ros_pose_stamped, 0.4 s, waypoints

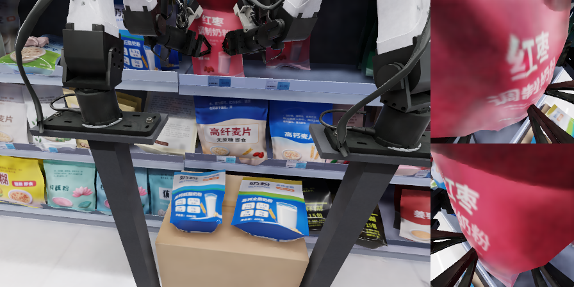R 433 36 119, 73 60 -33, 63 -77 1, 73. L 433 138 111, 71 -61 -35, -65 -76 0, 74. Camera -362 3 282, 83 9 -56, 12 -99 1
right_pose: {position: {x: 0.4334, y: 0.0359, z: 0.1189}, orientation: {x: -0.768, y: -0.277, z: -0.544, w: 0.191}}
right_gripper: {position: 0.0733}
left_pose: {position: {x: 0.4329, y: 0.1383, z: 0.1110}, orientation: {x: 0.770, y: -0.284, z: 0.535, w: 0.199}}
left_gripper: {position: 0.0743}

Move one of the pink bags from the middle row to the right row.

right_pose: {position: {x: 0.4069, y: 0.0692, z: 0.1526}, orientation: {x: -0.716, y: -0.311, z: -0.584, w: 0.223}}
right_gripper: {position: 0.0677}
left_pose: {position: {x: 0.4135, y: 0.1084, z: 0.1399}, orientation: {x: 0.715, y: -0.326, z: 0.577, w: 0.222}}
left_gripper: {position: 0.0683}
